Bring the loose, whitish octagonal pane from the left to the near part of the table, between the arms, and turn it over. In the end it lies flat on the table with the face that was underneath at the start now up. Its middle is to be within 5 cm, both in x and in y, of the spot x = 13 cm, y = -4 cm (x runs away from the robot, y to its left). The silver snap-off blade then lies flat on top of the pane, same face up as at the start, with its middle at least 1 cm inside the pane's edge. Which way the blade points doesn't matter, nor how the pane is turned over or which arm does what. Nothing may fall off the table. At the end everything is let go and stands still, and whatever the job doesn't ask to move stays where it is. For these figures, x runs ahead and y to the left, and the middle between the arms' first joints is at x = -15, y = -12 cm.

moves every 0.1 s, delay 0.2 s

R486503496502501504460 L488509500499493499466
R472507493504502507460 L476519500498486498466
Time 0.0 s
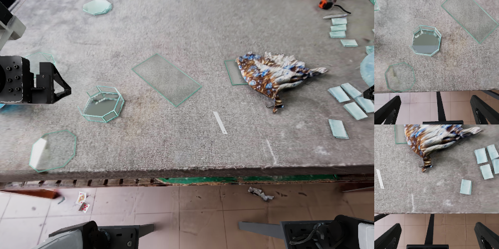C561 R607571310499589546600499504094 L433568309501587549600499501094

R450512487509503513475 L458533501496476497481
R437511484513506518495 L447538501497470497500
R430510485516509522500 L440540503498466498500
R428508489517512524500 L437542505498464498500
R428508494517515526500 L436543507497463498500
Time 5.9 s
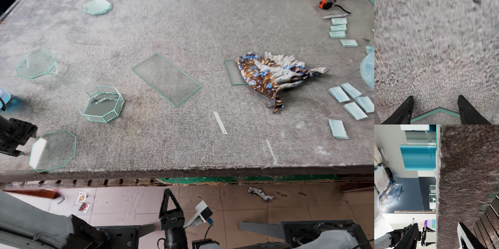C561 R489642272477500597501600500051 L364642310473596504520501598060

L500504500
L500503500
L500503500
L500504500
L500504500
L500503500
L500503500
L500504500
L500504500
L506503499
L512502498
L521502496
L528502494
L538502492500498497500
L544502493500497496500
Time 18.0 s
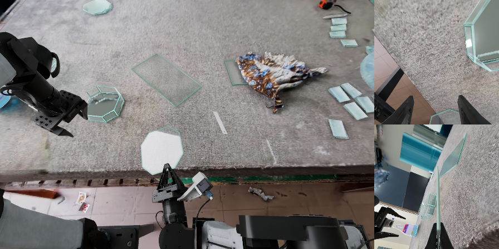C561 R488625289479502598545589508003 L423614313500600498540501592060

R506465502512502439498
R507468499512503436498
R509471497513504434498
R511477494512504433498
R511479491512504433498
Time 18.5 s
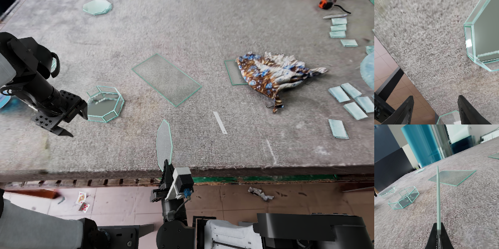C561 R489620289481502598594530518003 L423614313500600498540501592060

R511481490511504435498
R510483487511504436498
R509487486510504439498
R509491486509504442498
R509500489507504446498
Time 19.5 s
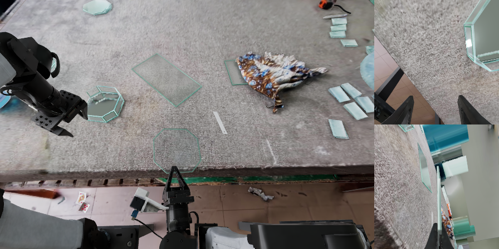C561 R496625286489501599523403503003 L423614313500600498540501592060

R503520495502502493498
R501523495
R500516495500501507498
R499508495500501509498
R498500495500501508498
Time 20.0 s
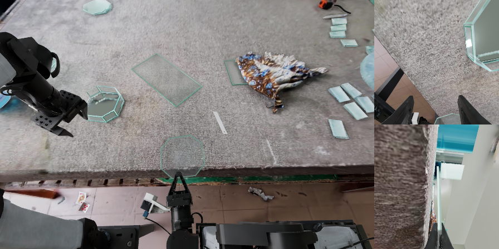C561 R498640285492501600490400500003 L423614313500600498540501592060

R499502495500500507498
R499502495500500505498
R500501495500500504498
R500501495
R500501495
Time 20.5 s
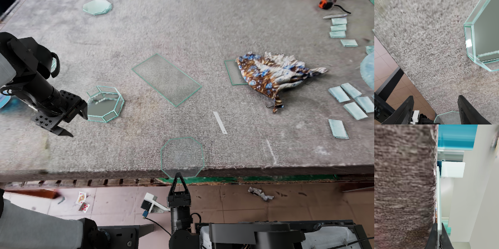C561 R498642285493500600496400500003 L423614313500600498540501592060

R500500495
R500500495
R500500495
R500501495
R500500495
R500500496
R500500496
R500500496
R500500496
R500500496
R500500497
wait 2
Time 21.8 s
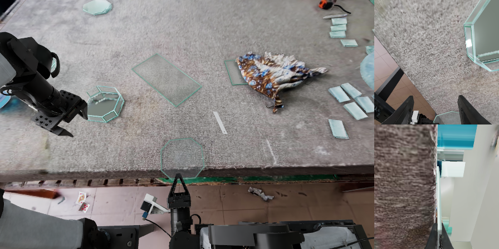C561 R498642284493500600497400500003 L423614313500600498540501592060

hold
hold
R500500500500500500540
R500500500500500500540
R500500500500500500529
R500500500500500500505
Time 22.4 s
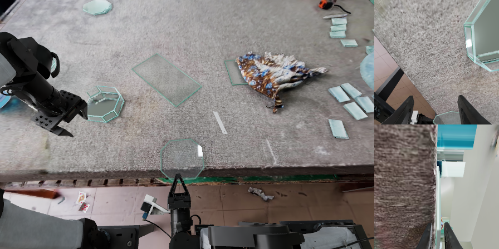C561 R498642284492500600498400500029 L423614313500600498540501592060

hold
hold
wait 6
R500499492500499501500
R501499484500498501500
R502499475500496500500
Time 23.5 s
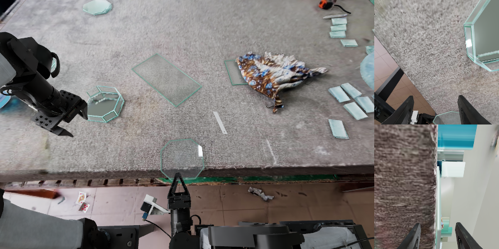C561 R498642284492500600498400500046 L423614313500600498540501592060

R504498471500496501500
R504496475500497501500
R503494480500499503500
R502492489500501503500
R502491496500502504500
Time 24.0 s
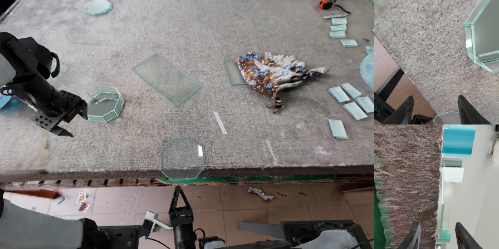C561 R498644274485500599495400499046 L423614313500600498540501592060

R501490499500503504460
R501490500500503503460
R500490500500503503476
R499489500500503504500
R499489499500503503500
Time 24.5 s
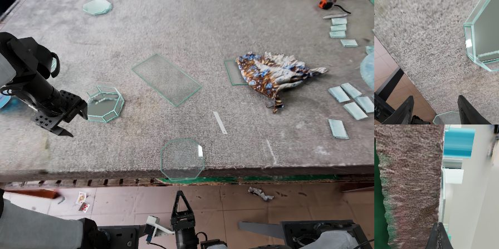C561 R499644272484500599495400499001 L423614313500600498540501592060

R499491499500503503500
R500494500500503502500
R501498507500504501500
R502500515500505500500
R502500520500506500500
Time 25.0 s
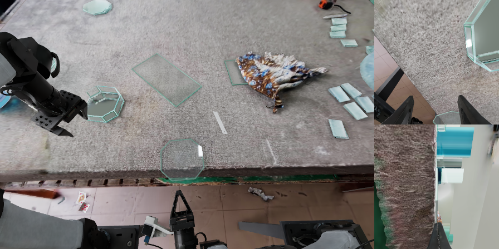C561 R498642272484500599498400500000 L423614313500600498540501592060

R501500525500506500500
R500500526500506499500
R499501525500504499500
R497501524500503499500
R496501523
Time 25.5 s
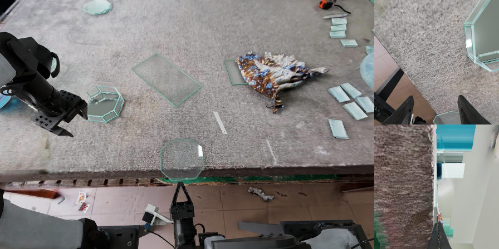C561 R500641279491500600499400500000 L423614313500600498540501592060

R495502517
R494502510
R493503505
R493503503
R493503503
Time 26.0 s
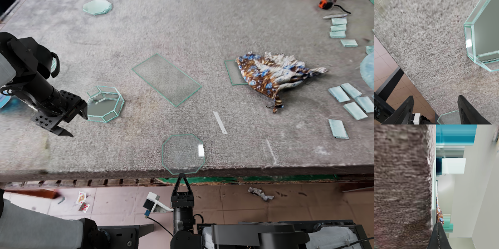C561 R501641285496500600500400500000 L423614313500600498540501592060

R493503503
R493503503
R494503503
R497503502
R499503501
R500503500
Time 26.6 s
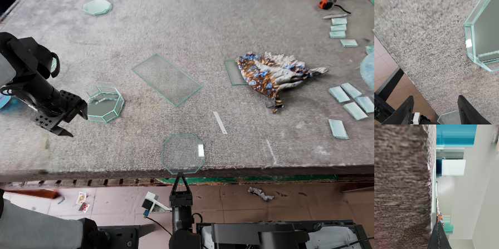C561 R499641286494500600499400500000 L423614313500600498540501592060

R500503500
R500503500
R500503500
R500503500
R501503500
R501503500
R501503500
R501503500
R501495492499497500500
R501488485498492501500
R502471488493489504500
R500455493488488510500
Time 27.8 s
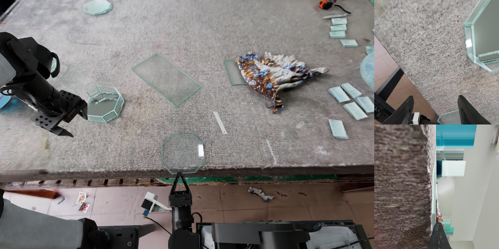C561 R499641286492501600499400501000 L423614313500600498540501592060

R502451500482490516540
R507462505479493516540
R518484509475496512527
R526496514472499510500
R529495514470500512500
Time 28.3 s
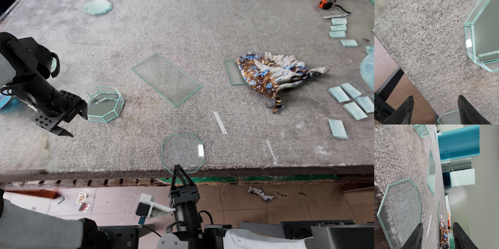C561 R498620285476514596515403518040 L423614313500600498540501592060

R528490513469501514500
R526489513468503515500
R525491514468505515500
R522493516468508514500
R520493517469509513500
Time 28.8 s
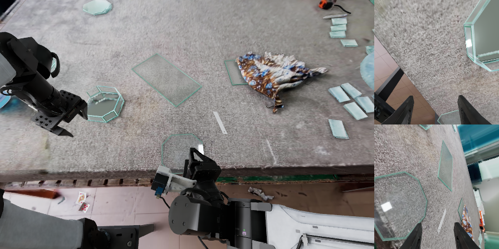C561 R507615293473544586532420551042 L423614313500600498540501592060

R519495518470512512500
R520497518470513510500
R520500519471515508500
R519503519472517506500
R519510519473518503500
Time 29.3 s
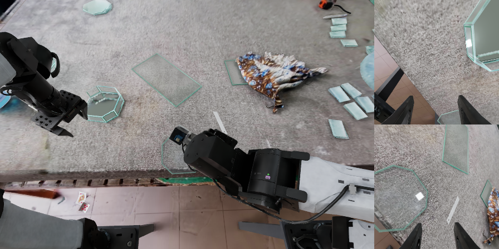C561 R516612304477570568553450569042 L423614313500600498540501592060

R519517519473518501500
R521519519473519499500
R520516520474520499500
R519514521474520498500
R520514520474520498500
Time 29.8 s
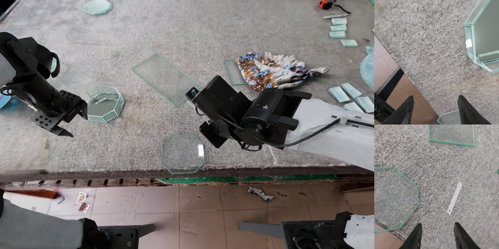C561 R523613316488588546573476564042 L423614313500600498540501592060

R522515519473520497500
R523516517473520497500
R521518512475517497500
R519520506477515497500
R515524500481511496500
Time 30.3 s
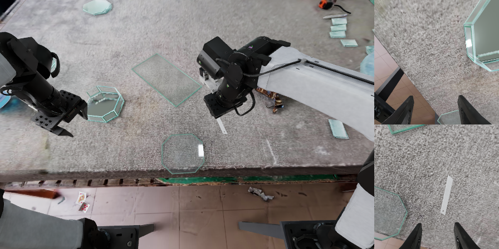C561 R529617330497598520589494545042 L423614313500600498540501592060

R511525498485508497500
R508528496490505497500
R505528496493503498500
R503529497496501498500
R502532498498500498500
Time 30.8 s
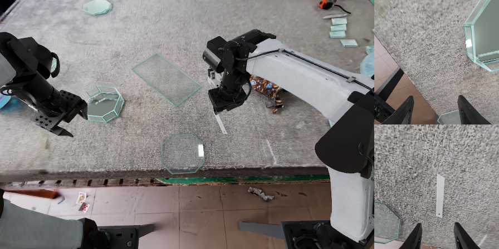C561 R534625333500600502595500533042 L423614313500600498540501592060

R501526500
R500518502
R499510504
R500509502
R501509500
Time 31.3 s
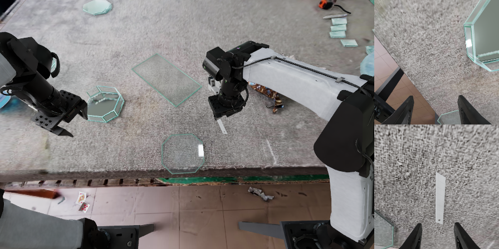C561 R534632332500600499595500532042 L423614313500600498540501592060

R501509500
R502509499
R502509499
R502509499
R502508499
R502509499
R502508499
R502508499
R503516501
R504521502499500498500
R505524502
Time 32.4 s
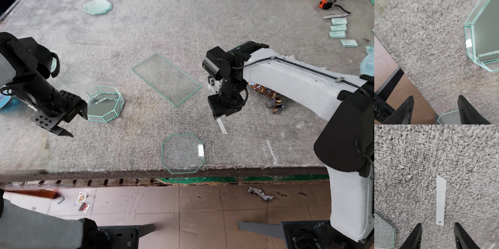C561 R534632333500600500595500531042 L423614313500600498540501592060

R504524502
R503522502
R502520502500500498500
R502517501
R502517500
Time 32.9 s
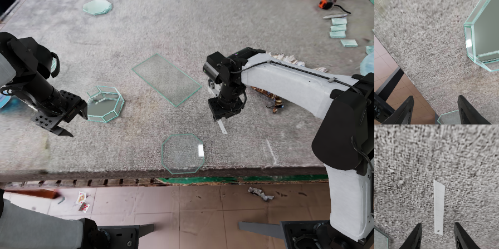C561 R535637333500600499595500531042 L423614313500600498540501592060

R502517500
R503518500
R503517500
R503515499
R503512499
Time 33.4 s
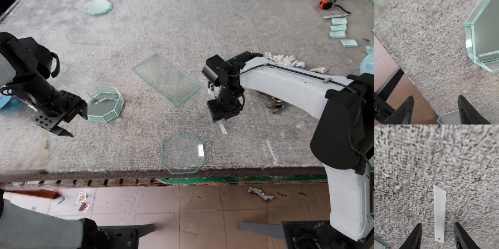C561 R534639333500600500595501530042 L423614313500600498540501592060

R503511499
R503510499
R503510499
R503510499
R503510499
R503510499
R503508499
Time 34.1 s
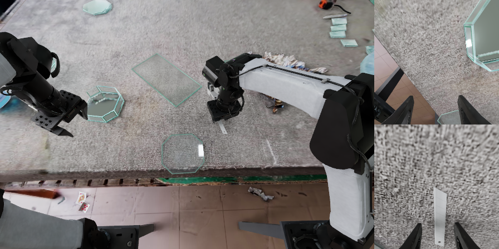C561 R534640334500600500595501530042 L423614313500600498540501592060

R502505499
R502503499
R502503499
R502503499
R502503499
R502503499
R502503499
R502502499
R502503499
R502503499
R502503499
R502503499500500499460
R502503499500500499460
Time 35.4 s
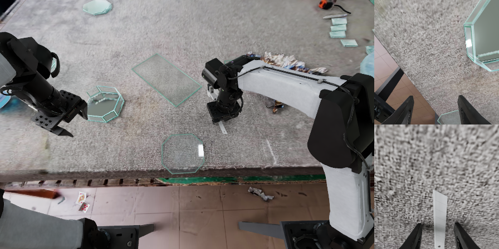C561 R534642333500600499595500530042 L423614313500600498540501592060

R503503499499499498481
R503502499499499498488
R503502498499500498488
R503502499499500498488
R503502499
R503502499
R503502499
R503502499
R502502500
R502502500
R502502500
R502502500
R502502500
R502502500
R502502500
R502502500
R502502500
R500488498
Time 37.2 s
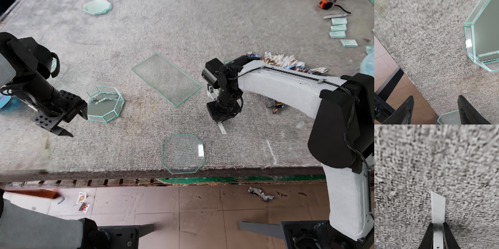C561 R534642333499600499595501530013 L423614313500600498540501592060

R498474497
R488462488
R476451480
R459458466
R447467454501500503490
